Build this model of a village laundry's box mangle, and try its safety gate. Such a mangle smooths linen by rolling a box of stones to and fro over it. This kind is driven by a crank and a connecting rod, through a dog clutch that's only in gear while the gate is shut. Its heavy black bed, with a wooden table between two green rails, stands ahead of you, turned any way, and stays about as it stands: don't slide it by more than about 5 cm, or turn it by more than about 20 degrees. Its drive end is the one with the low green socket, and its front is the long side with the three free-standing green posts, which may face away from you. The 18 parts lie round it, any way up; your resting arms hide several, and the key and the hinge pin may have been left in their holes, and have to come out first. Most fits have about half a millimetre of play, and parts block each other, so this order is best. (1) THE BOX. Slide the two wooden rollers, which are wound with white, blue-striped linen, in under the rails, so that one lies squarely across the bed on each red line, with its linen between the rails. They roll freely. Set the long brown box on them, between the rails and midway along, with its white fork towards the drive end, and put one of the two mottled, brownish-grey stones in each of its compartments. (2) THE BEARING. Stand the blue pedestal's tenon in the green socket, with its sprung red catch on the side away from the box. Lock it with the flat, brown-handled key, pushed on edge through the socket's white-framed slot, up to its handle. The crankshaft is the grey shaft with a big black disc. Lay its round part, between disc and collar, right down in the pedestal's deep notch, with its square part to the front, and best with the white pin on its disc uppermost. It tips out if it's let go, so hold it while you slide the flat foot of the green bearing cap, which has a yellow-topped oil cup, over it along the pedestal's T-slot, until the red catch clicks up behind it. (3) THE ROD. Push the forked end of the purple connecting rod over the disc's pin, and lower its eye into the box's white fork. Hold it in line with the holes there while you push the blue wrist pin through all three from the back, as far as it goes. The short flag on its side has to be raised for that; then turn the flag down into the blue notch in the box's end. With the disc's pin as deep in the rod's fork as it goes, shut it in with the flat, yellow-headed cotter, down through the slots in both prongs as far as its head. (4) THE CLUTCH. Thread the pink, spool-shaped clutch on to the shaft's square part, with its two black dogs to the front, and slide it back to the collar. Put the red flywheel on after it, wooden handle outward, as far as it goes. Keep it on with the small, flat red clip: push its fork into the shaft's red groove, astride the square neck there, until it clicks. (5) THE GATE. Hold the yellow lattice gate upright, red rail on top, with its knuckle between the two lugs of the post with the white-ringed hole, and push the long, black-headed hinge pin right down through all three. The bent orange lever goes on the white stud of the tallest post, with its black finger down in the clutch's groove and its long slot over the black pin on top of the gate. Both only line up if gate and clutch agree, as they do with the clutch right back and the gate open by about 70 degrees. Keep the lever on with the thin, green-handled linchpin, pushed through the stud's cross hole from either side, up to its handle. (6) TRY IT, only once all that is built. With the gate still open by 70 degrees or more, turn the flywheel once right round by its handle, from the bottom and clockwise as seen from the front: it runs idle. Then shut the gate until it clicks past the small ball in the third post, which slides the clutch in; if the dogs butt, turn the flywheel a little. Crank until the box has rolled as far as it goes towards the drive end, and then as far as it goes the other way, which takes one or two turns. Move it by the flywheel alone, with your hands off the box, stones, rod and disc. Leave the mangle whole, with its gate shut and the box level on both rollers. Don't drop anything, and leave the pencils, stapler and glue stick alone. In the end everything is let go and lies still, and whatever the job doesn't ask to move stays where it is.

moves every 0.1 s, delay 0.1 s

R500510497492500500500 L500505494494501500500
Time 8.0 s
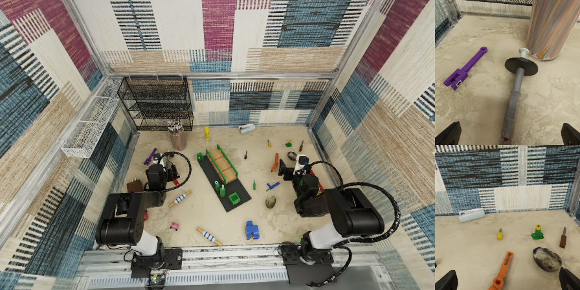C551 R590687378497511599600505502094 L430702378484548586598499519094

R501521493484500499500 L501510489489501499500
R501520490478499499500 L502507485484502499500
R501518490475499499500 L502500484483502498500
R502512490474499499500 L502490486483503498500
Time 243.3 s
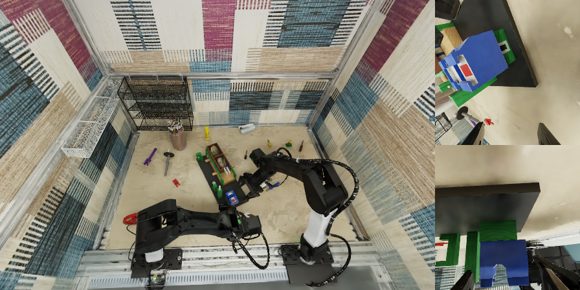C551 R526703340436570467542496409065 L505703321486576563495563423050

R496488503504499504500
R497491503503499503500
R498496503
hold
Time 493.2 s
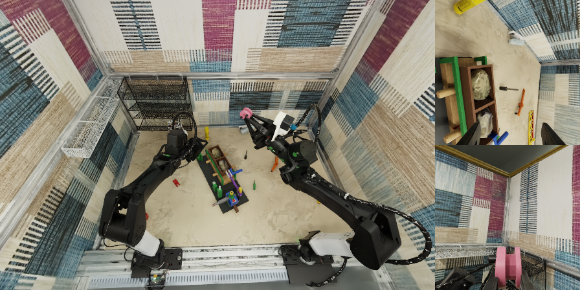C551 R525603364425453547557490581020 L487669387561547564551415514057

R507542517500509493490 L537488499512513488500
R508540514501509493490 L536487498512513488500
R510539513501509493490 L535485496512514488500
R512540512501509493490 L534485494513514488500
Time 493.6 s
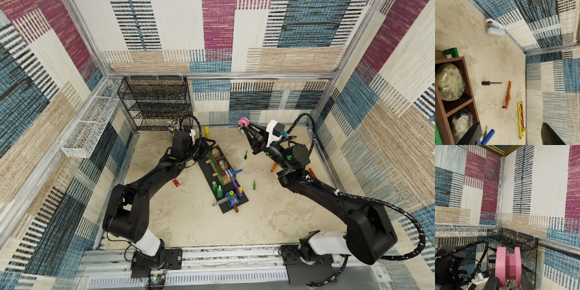C551 R525618369424462553561489578020 L496667386571536560544410501057

R513539512502509493490 L533485491512514489500
R514539510502509493490 L533485488512515489500
R514539509502508493490 L532485486512515489500
R515538507502508493490 L531486484512515489500
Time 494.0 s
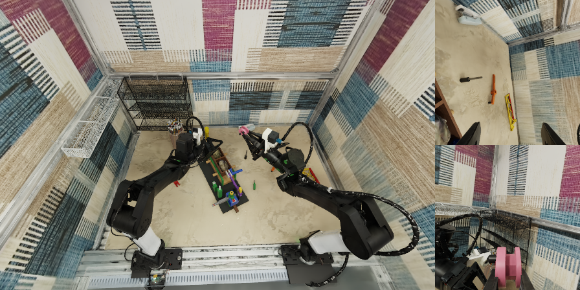C551 R528633372425471559565486575020 L504665384581524554535407488057

R516538505502508493490 L529487481512515490500
R516538503501508493490 L529487480512515490500
R516537502501508493490 L527486479513515490500
R513522502503506495490 L520489484510512492500
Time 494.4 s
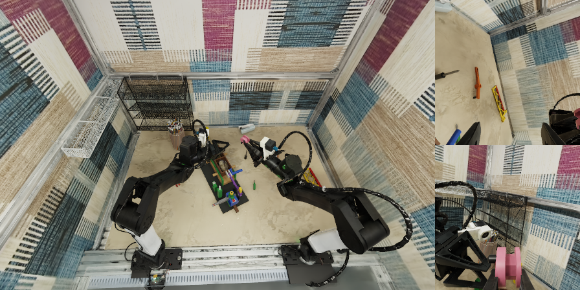C551 R531648373426481564567484573020 L512662379589513544525406476057

R514519501503506496490 L519491483509511493500
R514515500503506496490 L518492482508511493500
R514518499502506496490 L519495481508511494500
R513517500502505496490 L518497482507510495500
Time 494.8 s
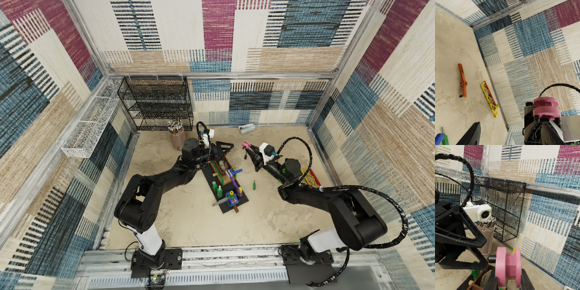C551 R533655373427486566568482571020 L516660375593505537518407468057

R512513501503505497490 L514498485506508496500
R511509501503505498490 L512499487504507496500
R509506500503504499490 L512501489503506497500
R509504500502504499490 L512504490502506498500
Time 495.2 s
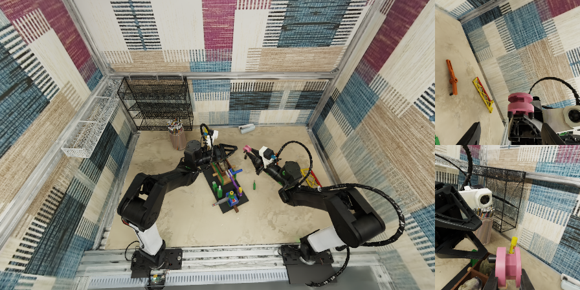C551 R535661373427490568568481570020 L520660373595501532513408464057

R509504500502504500490 L512505490502505498500
R509505501502504499490 L511505490502505498500
R509506501501504499490 L511504490502505498500
R509504501502504500490 L509504491501504498500
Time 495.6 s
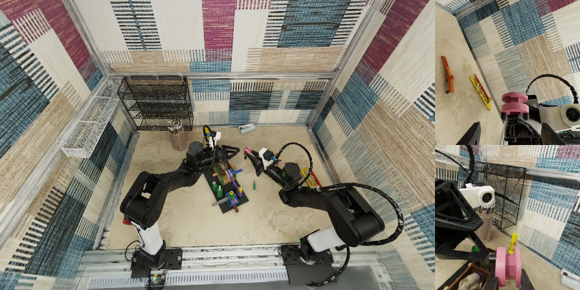C551 R535663373427491568568481570020 L522661371596501529512408464057

R509501501502504500490 L507503493501504499500
R508499501503503500490 L505502494501503499500
R508497501503503500490 L504502495501503499500
R507497501503503500490 L503502495
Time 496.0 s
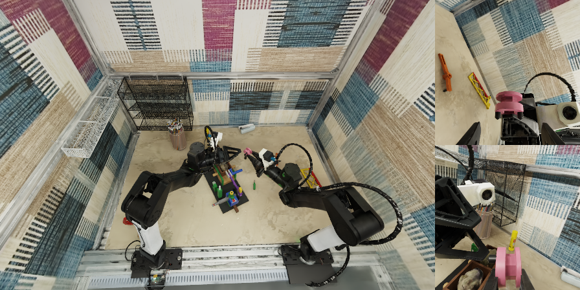C551 R536664373428492569569481570020 L523661371596500528511407464057

R506497501503503500490 L504502495
R505497500503503500490 L503502496
R504496500503502501490 L502501497
R503496500 L501501498
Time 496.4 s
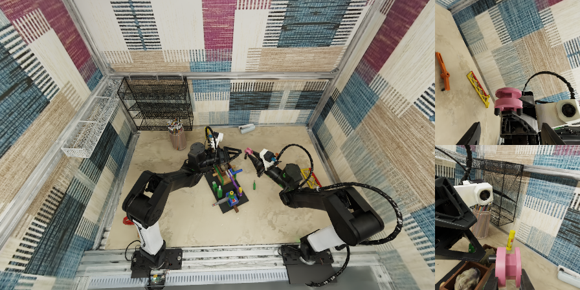C551 R537664373429491570570480568020 L524662370597500526510408463057

R502497500
hold
hold
hold
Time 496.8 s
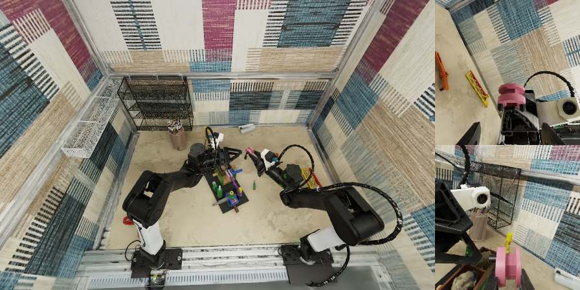C551 R537663373430489570571479567020 L524662369597499526509408462057

R499502500
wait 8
L506501503500499501500
L512501505
L517500507501499501500
L518496509
L512491510504498500500
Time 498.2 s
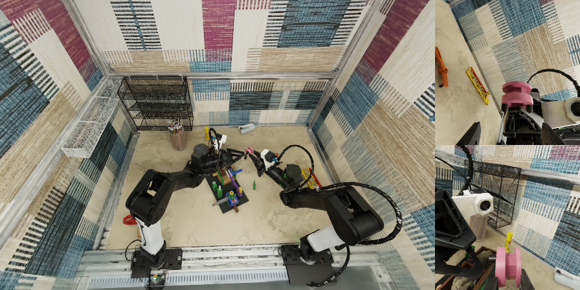C551 R538663373430489570571479568020 L528664369597501524510407464057

L510490509504498500500
L509491509503498500500
L510492509503498500500
L508493508503498500500
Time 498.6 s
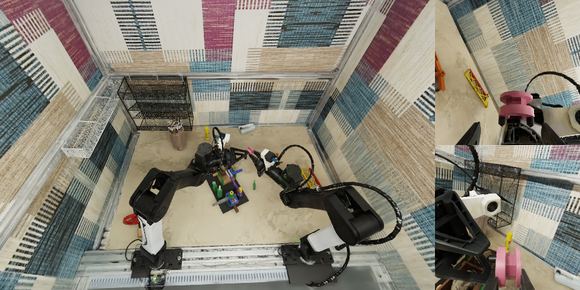C551 R538663373430489570571479568020 L531664370597501524510407463057

L507492507503498500500
L507491507503499500500
L509491507503499499500
L507491507503499499500
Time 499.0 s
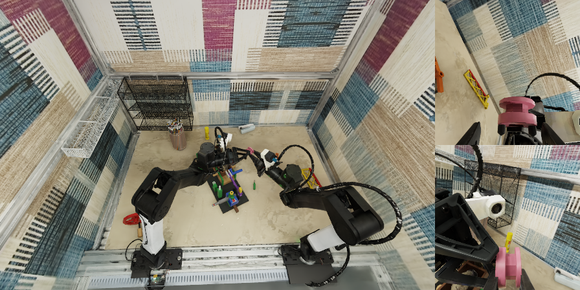C551 R538663373430489570571479568020 L533663370597501524510407463057

L504493506503499500500
L502491506503499500500
L501490506503498499500
L501490506503498499500
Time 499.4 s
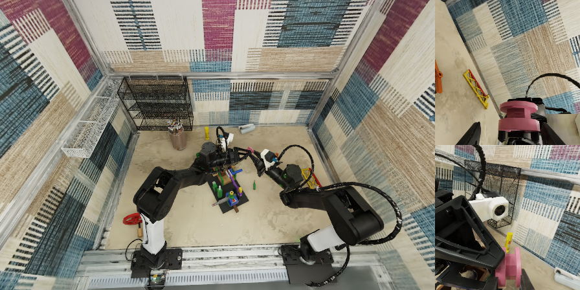C551 R538663373430489570571479568020 L535664371597501523510407463057

L501491505503498499500
L501492504503499499500
L500495503
L500498501
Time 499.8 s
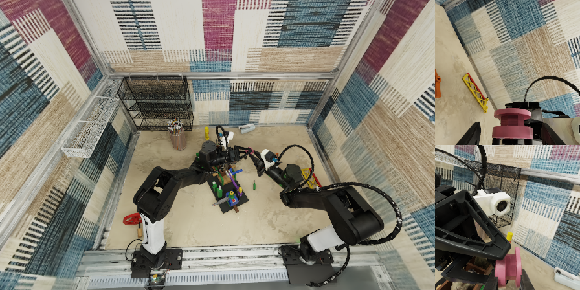C551 R538663373430489570571479568020 L535662372597499525509408461057

hold
hold
L500500501500500500460
L500500500500500500460
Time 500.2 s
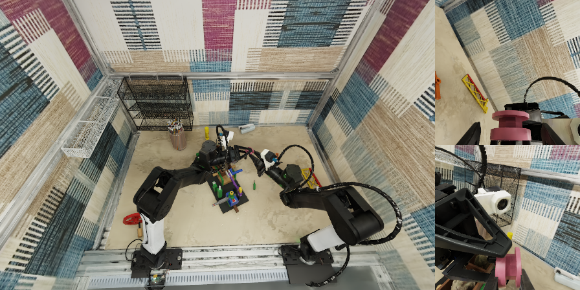C551 R538663373430489570571479568020 L535662372597499525509408461039

L500500500500500500461
L500500500500500500468
L500500500500500500468
L500500500500500500468
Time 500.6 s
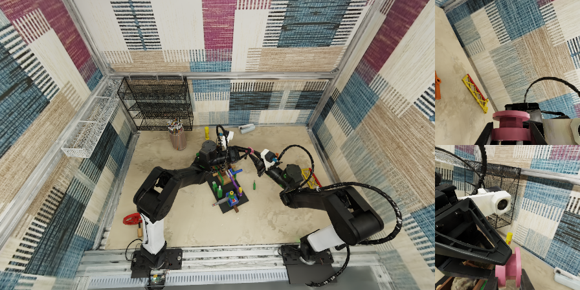C551 R538663373430489570571479567020 L535662372597499525509408461033

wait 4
R500500500499500500514
R500500500499500500512
R500500501500500500511
R500498500
R500496500
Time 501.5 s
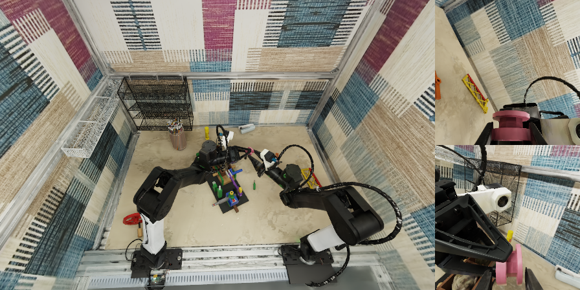C551 R537664373430491571571480568031 L535662372597499525509408461033

R500496500
R505497493
R509498487502499501500
R511498483
R509494486503498501500
R507491488504498501500
